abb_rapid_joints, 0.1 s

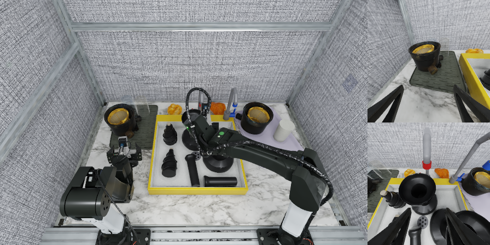R joints 52 103 86 -27 44 33, 386 -8 219, 85 -4 -52, -2 -100 3, 65. L joints 0 89 9 70 -14 4, 351 343 113, 95 24 -18, 22 -97 -12, 93. Camera -132 76 862, 64 0 -77, 0 -100 0
T_ROB_R: MoveAbsJ [51.5,103.2,85.7,-27.4,43.6,33.2], vmax, fine, tool0;
T_ROB_R: g_MoveTo 64.7;
T_ROB_L: MoveAbsJ [-0.1,89.4,9.1,69.9,-14.1,4.4], vmax, fine, tool0;
T_ROB_L: g_MoveTo 93.2;

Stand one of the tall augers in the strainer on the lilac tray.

T_ROB_R: MoveAbsJ [55.5,109.2,93.6,-33.2,48.1,38.1], vmax, fine, tool0;
T_ROB_R: g_MoveTo 64.3;
